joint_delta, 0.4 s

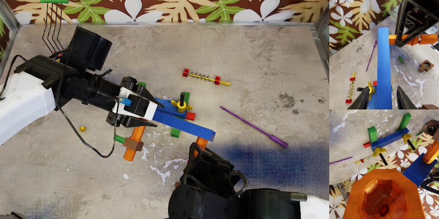R joints 79 66 45 -34 54 -94, 181 -70 195, 85 17 -49, 12 85 51, 22. L joints -28 89 71 -43 54 83, 251 24 220, -12 -85 -52, -85 36 -39, 40. Camera -6 -5 720, 48 1 -88, 1 -100 -1

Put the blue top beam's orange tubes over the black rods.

R500500500500499500478 L483502474557487458499
